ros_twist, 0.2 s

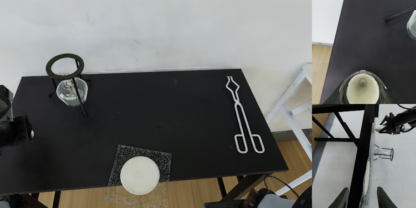R 6 -22 13, 69 69 -21, 15 14 98, 45. L 262 329 40, 62 9 -78, 15 -99 0, 49. Camera -83 10 573, 61 -9 -79, -9 -99 4

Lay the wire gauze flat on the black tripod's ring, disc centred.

right_twist: {linear: {x: 0.001, y: 0.003, z: -0.030}, angular: {x: 0.04, y: -0.06, z: 0.01}}
right_gripper: {position: 0.045}
left_twist: {linear: {x: 0.000, y: 0.000, z: 0.000}, angular: {x: 0.00, y: 0.00, z: 0.00}}
left_gripper: {position: 0.038}
